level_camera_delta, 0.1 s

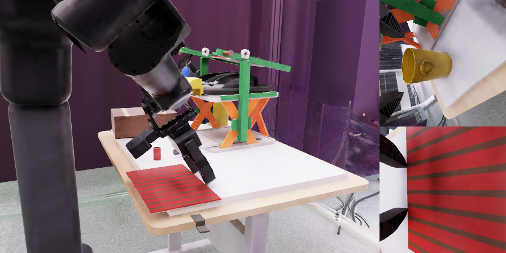R 36 330 791, 43 89 18, -38 -1 93, 75. L 83 198 1383, 63 75 -22, 32 1 95, 94. Camera 336, 0 24 97, 100 0 0

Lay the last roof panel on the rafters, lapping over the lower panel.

R490502494499500501501 L501504497500501499500
